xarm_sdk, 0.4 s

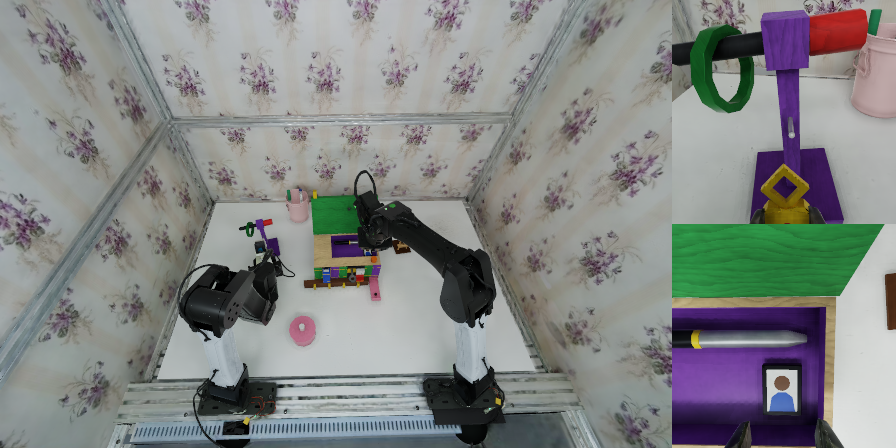R 412 -81 137, 32 4 -95, 2 -100 -3, 40. L 419 280 84, 95 24 -21, 24 -97 -2, 23. Camera -118 48 884, 64 -2 -77, -2 -100 0
right.set_servo_cartesian([412.0, -80.5, 137.5, -178.1, -19.0, 0.5])
right.set_gripper_position(349)
left.set_servo_cartesian([418.6, 279.7, 84.4, -174.0, -77.7, 7.8])
left.set_gripper_position(206)

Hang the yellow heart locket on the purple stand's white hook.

right.set_servo_cartesian([413.2, -80.9, 138.4, -178.2, -19.1, 0.3])
right.set_gripper_position(353)
left.set_servo_cartesian([437.0, 276.2, 97.2, -178.0, -81.6, 10.8])
left.set_gripper_position(0)
